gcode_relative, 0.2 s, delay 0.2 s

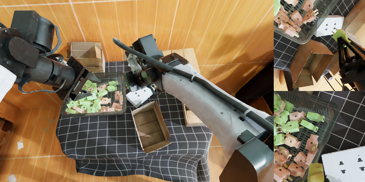R 428 47 155, 35 48 -81, 50 -82 -27, 15. L 345 150 261, 28 -42 -86, 67 -56 49, 44. Camera 112 -3 628, 51 5 -86, 2 -100 -4

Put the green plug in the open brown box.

T1 G91 G1 X2.1 Y-5.4 Z-6.2 A-5.3 B0.6 C3.5 S0.0
T2 G91 G1 X-0.3 Y-0.1 Z0.4 A0.1 B0.0 C0.2 S44.5
